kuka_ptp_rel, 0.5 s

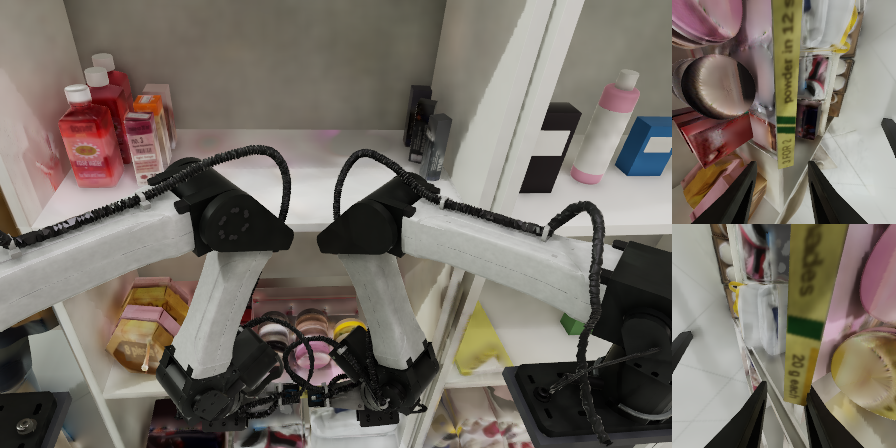R joints 45 188 69 53 22 -52, 262 -139 4, 52 0 -85, 85 3 52, 36. L joints -52 181 64 51 -26 45, 254 102 41, 57 -3 -82, -82 2 -57, 51. Camera -230 13 769, 79 -11 -60, -10 -99 5

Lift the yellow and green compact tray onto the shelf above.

R: PTP_REL {A1 -0.13, A2 -0.30, A3 -0.05, A4 -0.66, A5 -0.28, A6 0.03}
R: GRIP(36.4)
L: PTP_REL {A1 -0.23, A2 0.19, A3 -0.03, A4 0.27, A5 -0.29, A6 -0.18}
L: GRIP(49.7)
